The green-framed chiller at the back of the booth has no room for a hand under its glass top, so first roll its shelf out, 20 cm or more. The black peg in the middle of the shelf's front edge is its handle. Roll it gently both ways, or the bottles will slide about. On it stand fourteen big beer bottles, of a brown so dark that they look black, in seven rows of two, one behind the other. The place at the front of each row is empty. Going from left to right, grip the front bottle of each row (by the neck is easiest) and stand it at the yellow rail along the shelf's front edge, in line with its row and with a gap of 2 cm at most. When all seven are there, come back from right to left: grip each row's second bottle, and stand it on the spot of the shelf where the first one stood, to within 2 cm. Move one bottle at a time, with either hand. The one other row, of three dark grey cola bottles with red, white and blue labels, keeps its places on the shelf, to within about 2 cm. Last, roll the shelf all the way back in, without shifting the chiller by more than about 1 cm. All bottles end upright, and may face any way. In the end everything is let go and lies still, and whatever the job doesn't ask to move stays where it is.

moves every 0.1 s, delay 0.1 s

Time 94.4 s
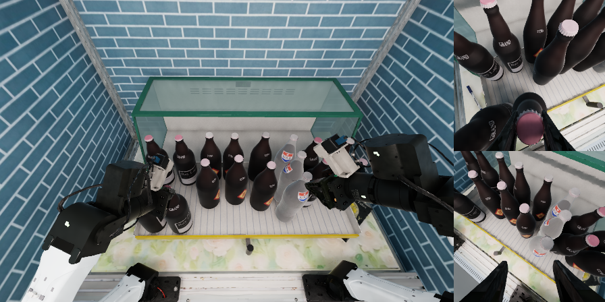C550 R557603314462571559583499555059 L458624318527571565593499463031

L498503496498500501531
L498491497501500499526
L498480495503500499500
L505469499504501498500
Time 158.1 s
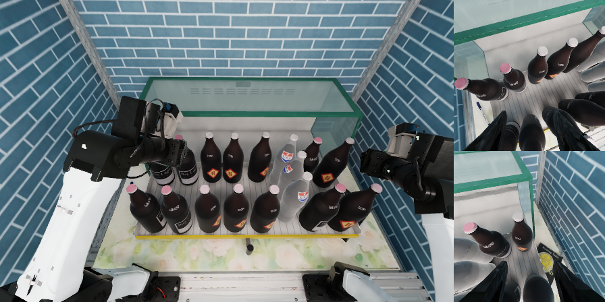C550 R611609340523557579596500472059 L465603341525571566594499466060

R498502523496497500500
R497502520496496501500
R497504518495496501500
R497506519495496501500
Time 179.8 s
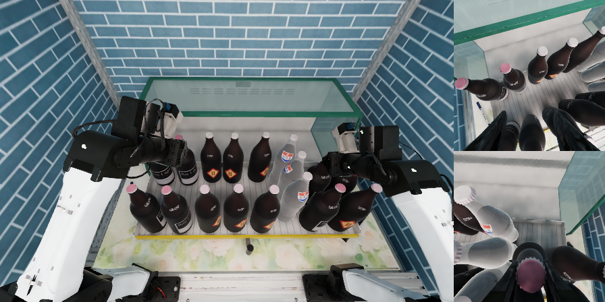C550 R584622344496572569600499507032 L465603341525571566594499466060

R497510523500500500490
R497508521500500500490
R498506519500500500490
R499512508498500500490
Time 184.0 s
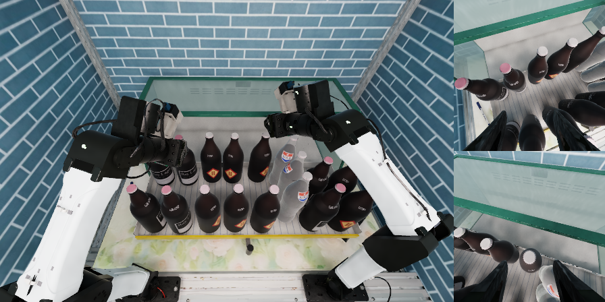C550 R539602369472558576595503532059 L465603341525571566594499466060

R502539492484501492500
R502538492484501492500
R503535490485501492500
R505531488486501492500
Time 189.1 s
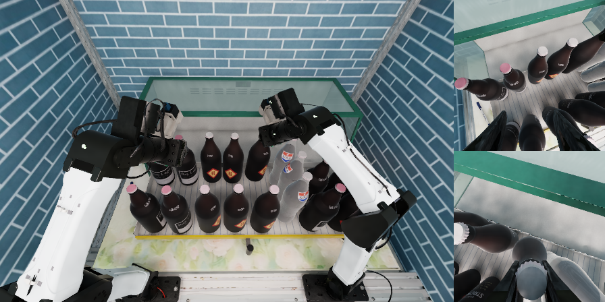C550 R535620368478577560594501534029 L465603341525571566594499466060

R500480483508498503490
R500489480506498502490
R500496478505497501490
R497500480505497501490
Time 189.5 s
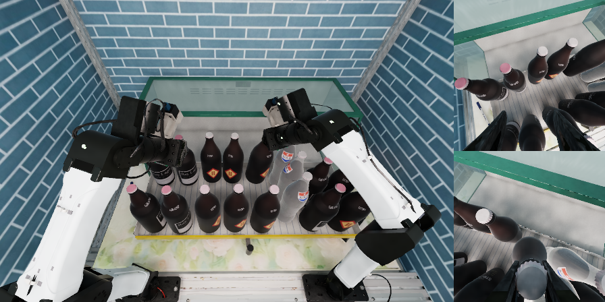C550 R536615358475576560593501538029 L465603341525571566594499466060

R496501483505497502490
R496499494506498502490
R495499499506499503490
R494499502507499503490
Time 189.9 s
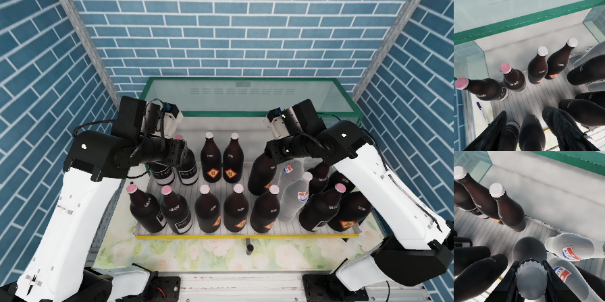C550 R536615348472577557591501542029 L465603341525571566594499466060

R493501503507499503490
R492500508507500503490
R490499511507500503490
R491499512507500504490
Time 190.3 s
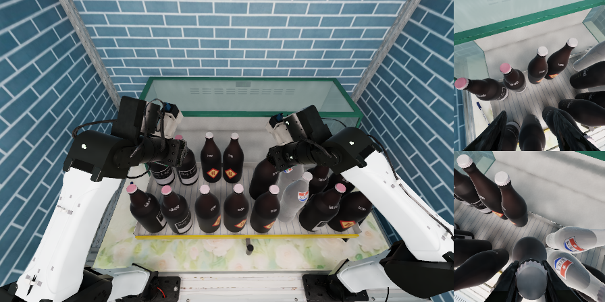C550 R537616343471578556590501544029 L465603341525571566594499466060

R491501511507500503490
R491502510507500503490
R490501513507500503490
R490501514507500503490
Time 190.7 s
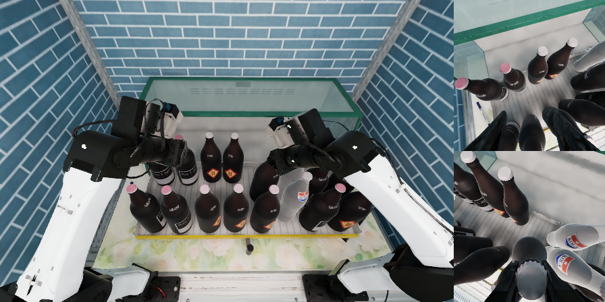C550 R537617340471578555589501546029 L465603341525571566594499466060

R490502515507501504490
R490502517507501504490
R489501518507501504490
R488499520508501504490
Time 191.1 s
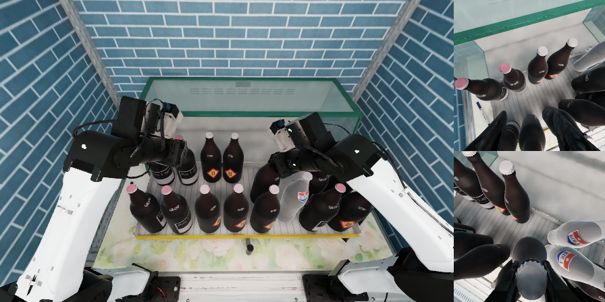C550 R538618339471578555589501546029 L465603341525571566594499466060

R488498521508501504490
R488498521508501504490
R489496520507501504490
R490494519507501504490
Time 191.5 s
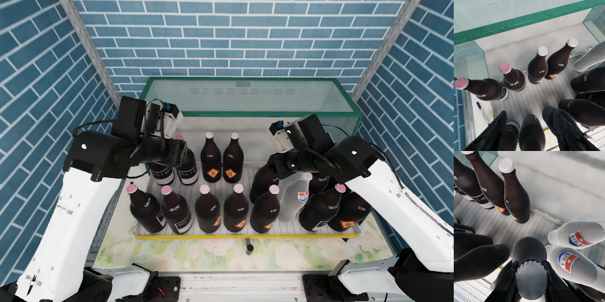C550 R537619339470578555589501546029 L465603341525571566594499466060

R491492517507501504490
R491493516507501503490
R491493515506501503490
R492493514506501503490
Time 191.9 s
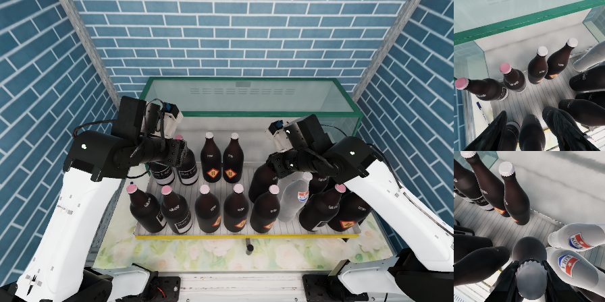C550 R537619340471577557589500546029 L465603341525571566594499466060

R491493513505501504490
R491492513505500504490
R491491512505500504490
R491489511506500505490
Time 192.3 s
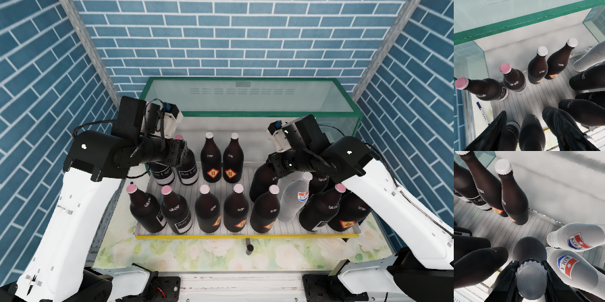C550 R537621341472578556589499545029 L465603341525571566594499466060

R491487509507500505490
R492485509507500506490
R493486509507500505490
R493486509507500505490
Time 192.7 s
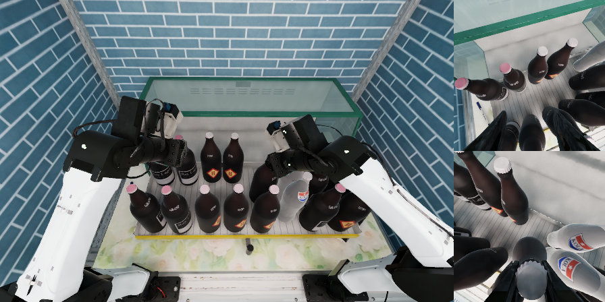C550 R536621342472578556589499545029 L465603341525571566594499466060

R493486509506500505490
R493487509506500505490
R493492505505499504490
R493498502504499503490
R492504503502499502490
R491507505500499500490
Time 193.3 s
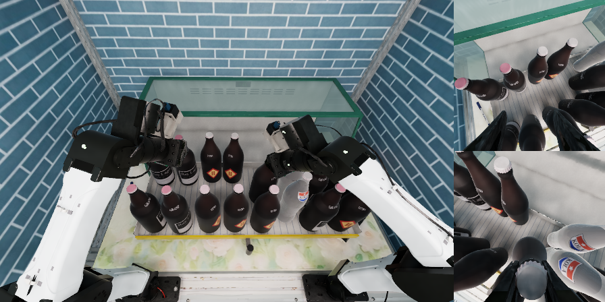C550 R536622341472578556589499546029 L465603341525571566594499466060

R492507507500499500490
R491510509499499499490
R491513510498499498490
R490515510497499498490
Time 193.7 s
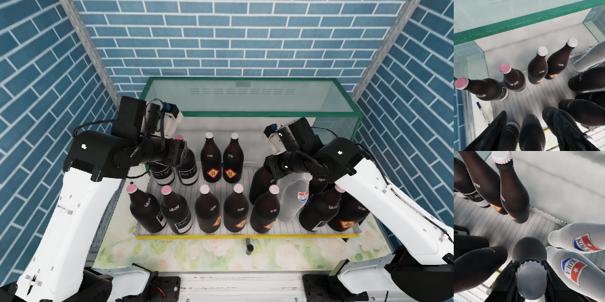C550 R535625342474580554589498546029 L465603341525571566594499466060

R496519503496499497490
R502521495495499496490
R509529485492499494490
R515539477488500491490
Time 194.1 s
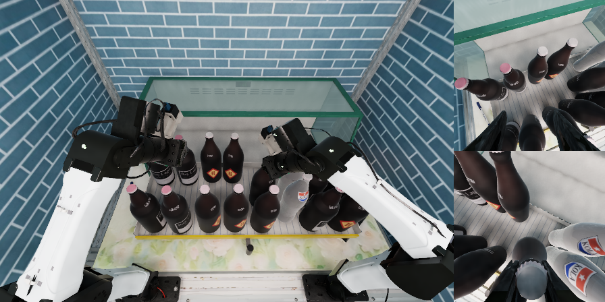C550 R535627342474581553589498546029 L465603341525571566594499466060

R514538479488500491490
R513537481487500490490
R512537483486499490490
R512537483486499489490
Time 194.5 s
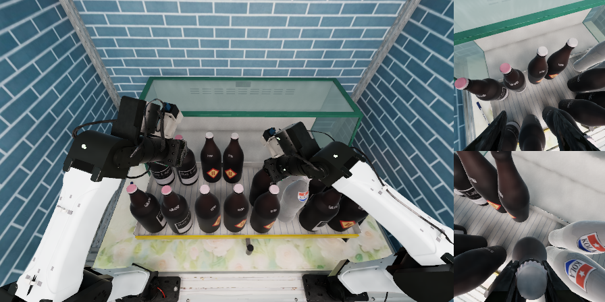C550 R536627341474580554589498546029 L465603341525571566594499466060

R512537483486499489490
R512537483486500490490
R511537483486500490490
R511536484486500490490
R506522490491500493531
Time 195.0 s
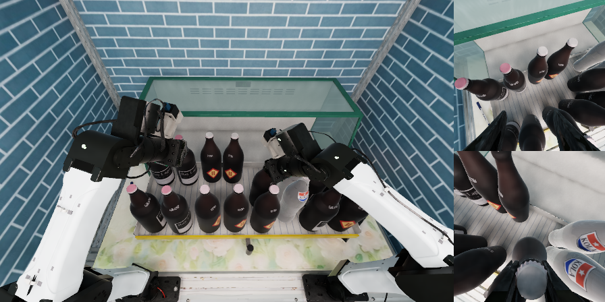C550 R536627341473579555589498546029 L465603341525571566594499466060

R502508496496500497531
R501502497498500499526
R502489497500500501500
R503478494502500502500
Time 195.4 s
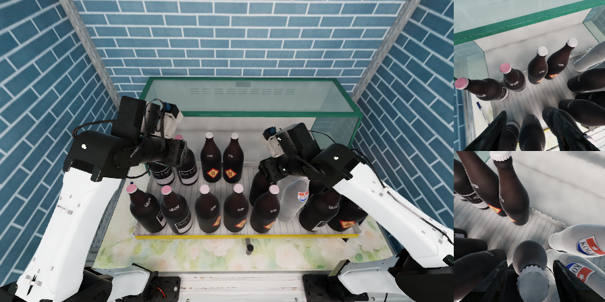C550 R535626343472576558589498546059 L465603341525571566594499466060

R505466489504499504500
R505460485506499506500
R506459480506499506500
R506471467503496504500 L506501503
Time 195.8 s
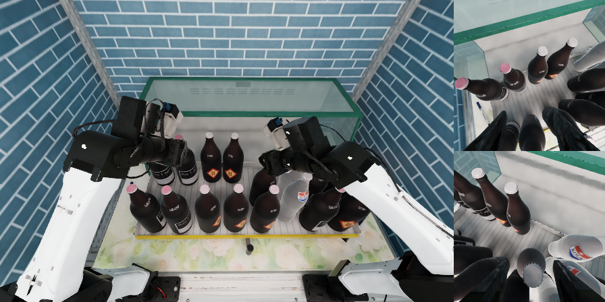C550 R534612342465566566589500546059 L465603341525571566594499466060

R506484457500494501500 L512501507501501500500
R506496449497493498500 L517502510
R508507458494495496500 L515502511502501499500
R509517458492496494500 L519501516503500498500
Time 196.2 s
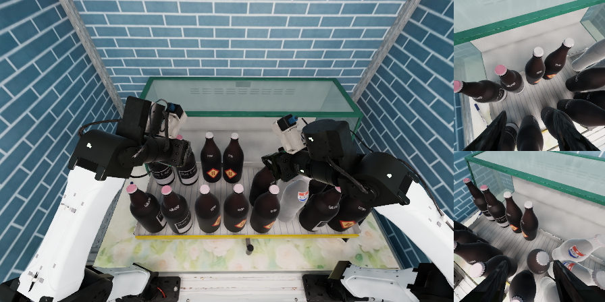C550 R532600330454556569584502554059 L469604342526572565593499463060

R510524457492496492500 L524501520504500498500
R510525449492495492500 L532503524503501498500
R512521458493497492500 L526504522503500498500
R515521460494498493500 L526501522504500498500
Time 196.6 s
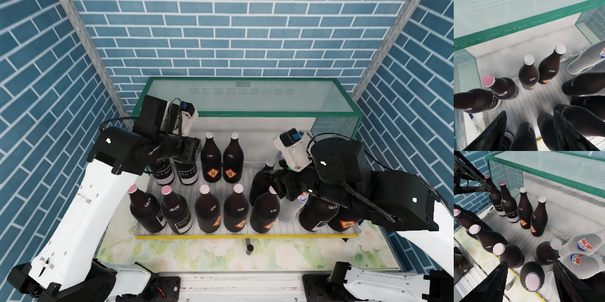C550 R530600318448554566580502560059 L477606346529571565592499460060

R514525459494498492500 L527497522505500497500
R513529453494496491500 L533497524505500497500
R514525463495499491500 L527498522505500497500
R516530468496500491500 L528497522505500497500
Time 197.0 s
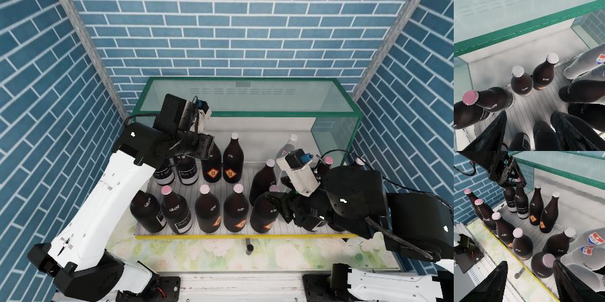C550 R529601306442553563575503566059 L484607351531569565591498458060

R515537468497500490500 L529495522506500497500
R513542463498498490500 L535496525506501497500
R514534474498500491500 L528497521505500497500
R513539488498504493500 L526497520505500497500
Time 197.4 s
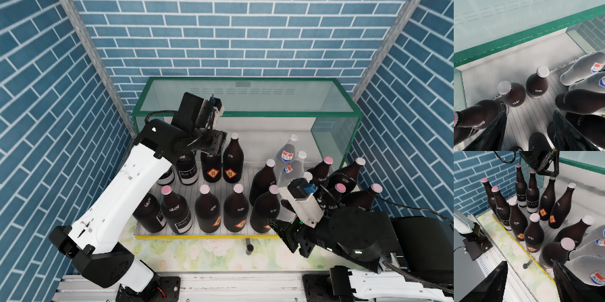C550 R528608291436552557568503573059 L495608357534566566590498455060

R511547496497506495500 L526495520505500496500
R507555494497505497500 L532494522506501496500
R505542494497503498500 L526496519505500497500
R502538498498503500500 L519501515503499498500
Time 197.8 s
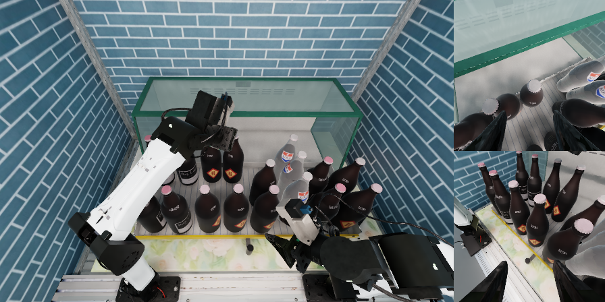C550 R529621289438553558570505571059 L503609361537564568589497454060

R500539501498503501500 L511503512502499499500
R499549500497502500500 L509504511501499499500
R499540499498501499500 L509503509
R498538498497501500500 L507502508
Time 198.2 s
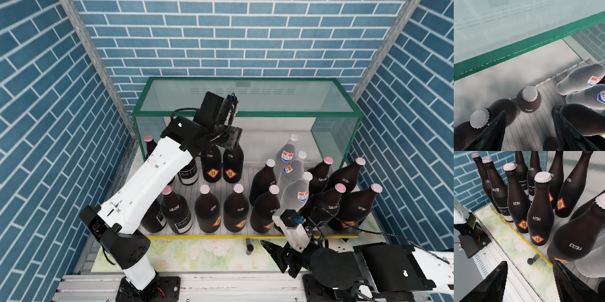C550 R528631289437551558571509570059 L504610363537564567589497454060

R497540498497501501500 L506499506
R497548498497501501500 L505497505
R498540498 L505497505
R497537498498500500500 L505497504
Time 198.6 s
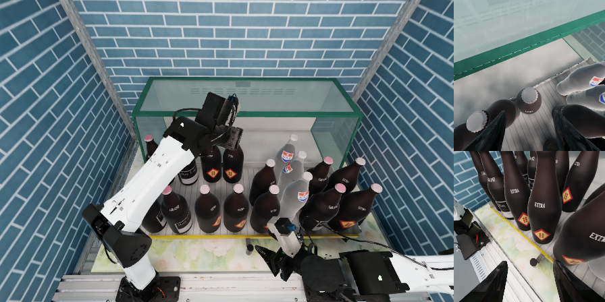C550 R526645288434548558571514569059 L505611364537564567589497454060

R497534498498500501500 L504498504
R499539499498500500500 L503499502
R500535498497500499500 L501499502
R499527498
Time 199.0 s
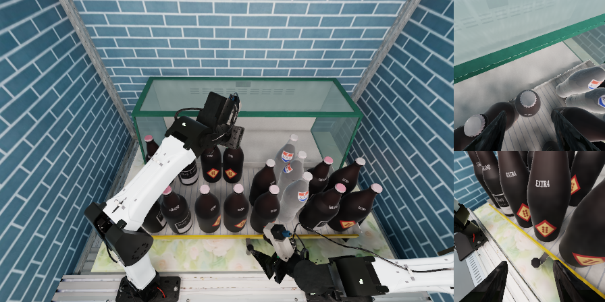C550 R524653288432546558570517569059 L506611365537563568589497454060

R500519498498500498500
R501520498498500497496
R503523498498499495500
R504526498498500494500
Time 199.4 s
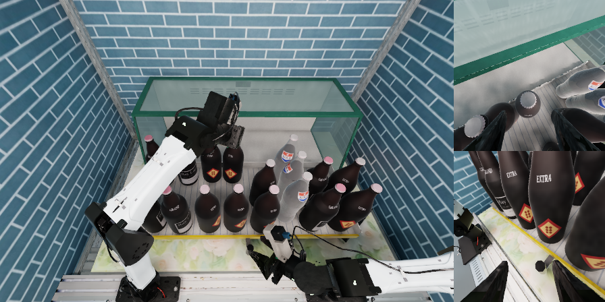C550 R522655288429541557569523569056 L506610365537563568589497454060

R505526498498499493500
R504526498498499493500
R505526498498499492500
R505526498498499492500
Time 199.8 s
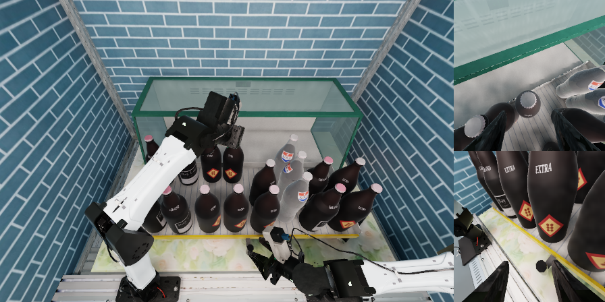C550 R522658288428539557568525569056 L506610365537563568589497454060

R505523498498499492500
R506520498498499492500
R506518498498499491500
R507519498498499490500
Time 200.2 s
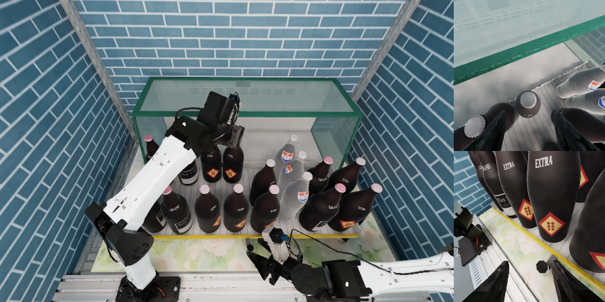C550 R521659288428538557568526569056 L506610365537563568589497454060

R507520498498499490500
R507520498498499490500
R507519498499499490500
R507516499499499491500
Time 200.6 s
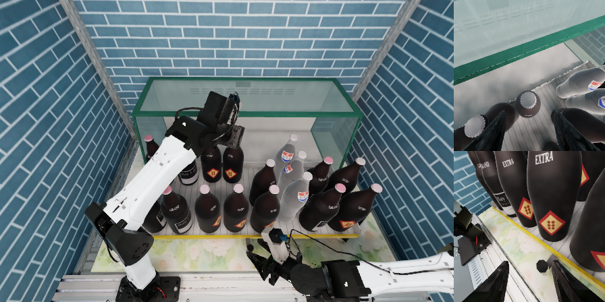C550 R521661288428541557569525568056 L506610365537563568589497454060

R506513499499500493500
R505509500500500495500
R503505500
R502502500
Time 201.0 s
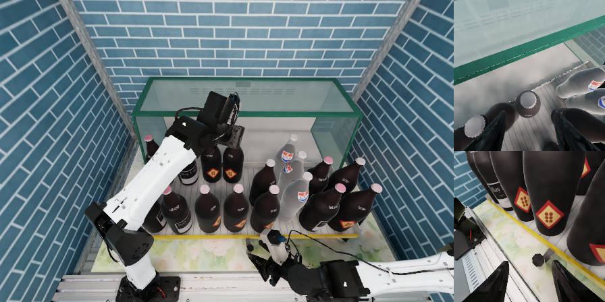C550 R523664288431545556570521569056 L506610365537563568589497454060

hold
hold
hold
hold
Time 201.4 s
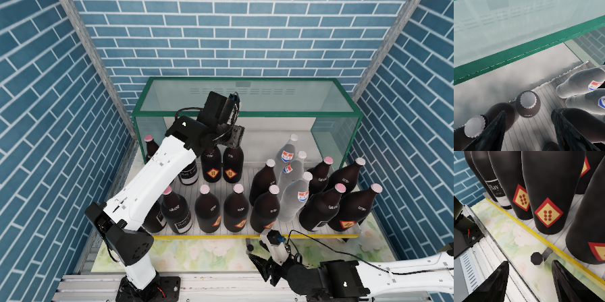C550 R523664288431546556570521569056 L506610365537563568589497454060

L501509503498499502500
L503517507497499503500
L505530512494499505500
L506539515492499506500
L503529511494499504500
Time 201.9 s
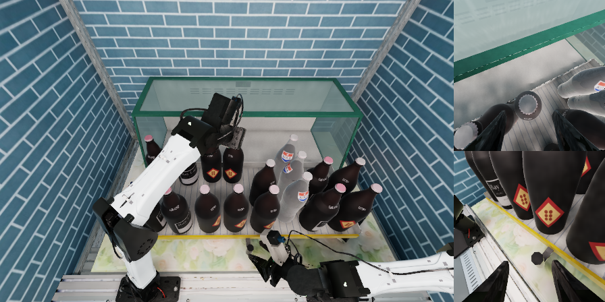C550 R523664287431546556570521569056 L508618368535567566589498455060

L502523508495499504500
L501517506497499503500
L500511505498499502494
L498508503498499502494
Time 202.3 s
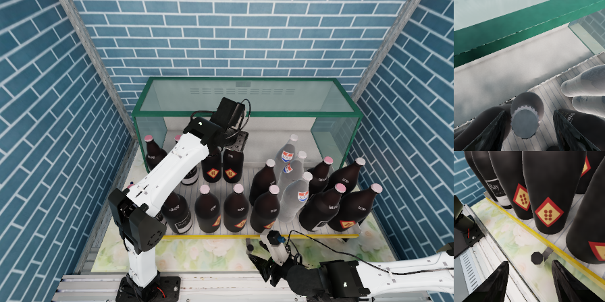C550 R523664288431546556570520569056 L510624371532571562589499455058

L498503502499499501460
L497498501500499500460
L497499500500499500464
L499499498500500500474
